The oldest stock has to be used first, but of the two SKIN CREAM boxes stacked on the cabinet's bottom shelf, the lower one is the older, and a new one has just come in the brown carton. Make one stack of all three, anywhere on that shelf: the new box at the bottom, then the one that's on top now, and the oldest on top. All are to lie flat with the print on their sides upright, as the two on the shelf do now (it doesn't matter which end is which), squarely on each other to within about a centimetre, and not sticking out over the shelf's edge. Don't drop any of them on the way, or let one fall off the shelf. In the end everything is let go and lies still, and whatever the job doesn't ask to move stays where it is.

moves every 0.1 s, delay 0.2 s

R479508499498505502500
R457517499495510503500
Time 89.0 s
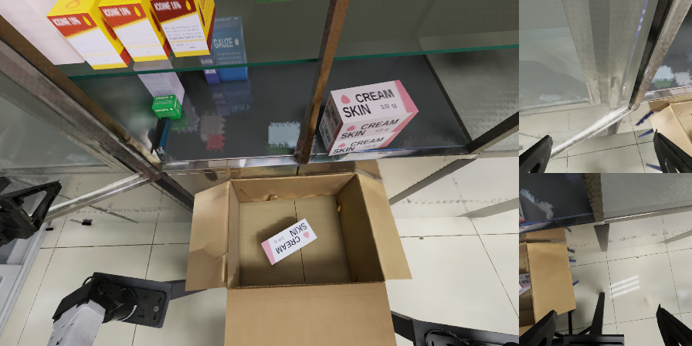C565 R624573273506589546599500486092 L403572281512554583599501485092

R443520498495516504500
R445517497496523504500
R448517497497527504500
R449518498497529504500
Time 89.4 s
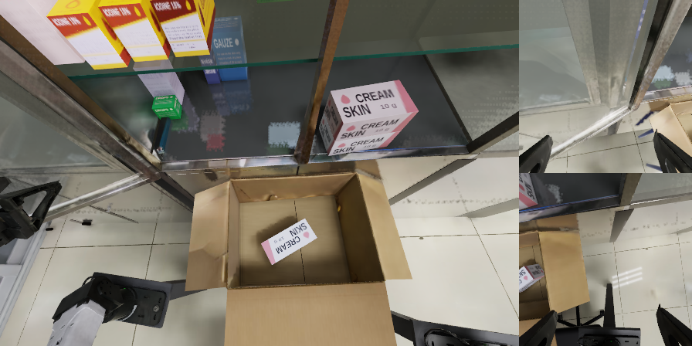C565 R607580273503593538599502486092 L403572281512554583599501485092

R448521500495529504500
R447524501494529504500
R446524500494529504500
R445521500496528505500
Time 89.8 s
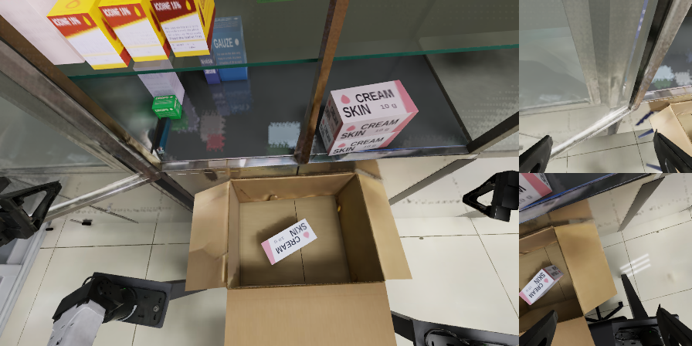C565 R587587272506595530595504469092 L403572281512554583599501485092

R443518501497527505500
R441515503498527506500
R438513504498526507500
R437514503498525507500
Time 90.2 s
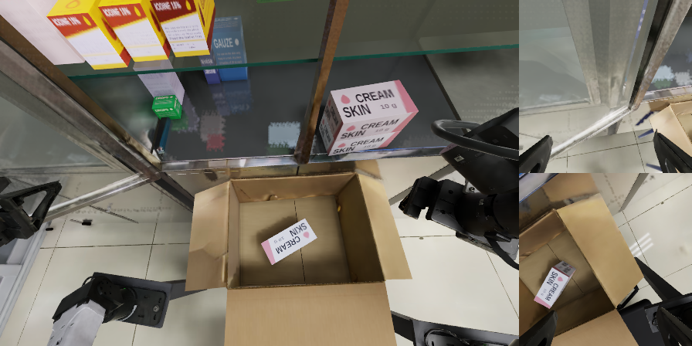C565 R567598271509598518587501450092 L403572281512554583599501485092

R434515502497524508500
R433516500496523509500
R434518499495523509500
R435519498495522508500
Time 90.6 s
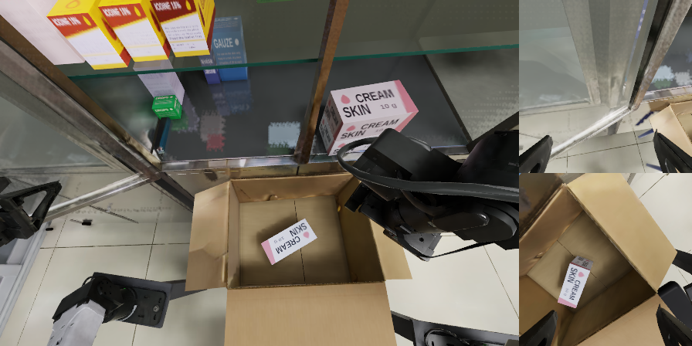C565 R547606271509599511575501434092 L403572281512554583599501485092

R439524498495520508500
R444528497495518507500
R453535497496515506500
R456540498497513506500
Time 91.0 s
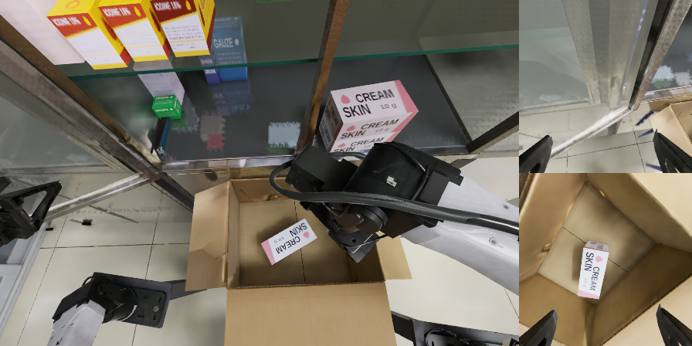C565 R529615271507600503562499421092 L403572281512554583599501485092

R467548496498509505500
R476556495498506503500
R487564491497504500500
R491569490497503498500
